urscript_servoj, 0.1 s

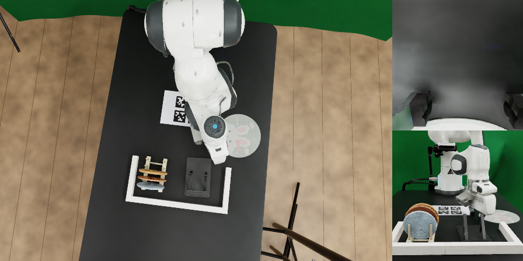R joints -1 30 5 -146 -30 177 -32, 410 78 14, 0 0 -100, -95 -31 0, 60. Camera 582 24 1242, -17 -1 -99, -5 100 0
servoj([-0.0212, 0.5225, 0.0911, -2.5488, -0.5165, 3.0892, -0.5610])
rq_move(64)

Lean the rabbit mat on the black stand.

servoj([-0.0301, 0.5297, 0.1109, -2.5312, -0.5083, 3.0666, -0.5708])
